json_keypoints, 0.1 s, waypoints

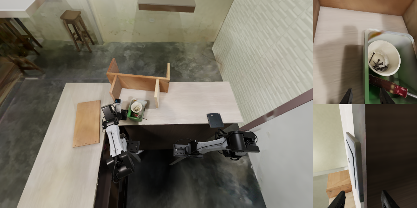R 164 -466 339, 95 12 -29, -30 -1 -96, 49. L 230 251 443, 72 -22 -66, -10 -97 20, 37. Camera -170 6 1317, 48 2 -88, 7 -100 2
{"right": {"points": [50.7, -480.4, 374.0, 174.7, -466.0, 371.5, 154.3, -466.3, 305.8]}, "left": {"points": [143.6, 276.9, 522.2, 226.9, 223.3, 448.8, 232.9, 278.7, 437.2]}}

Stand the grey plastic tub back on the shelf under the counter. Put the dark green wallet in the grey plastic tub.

{"right": {"points": [50.8, -481.4, 377.2, 175.1, -467.3, 376.6, 155.0, -468.4, 309.4]}, "left": {"points": [144.7, 276.7, 522.3, 228.7, 223.7, 449.1, 234.0, 279.7, 437.2]}}
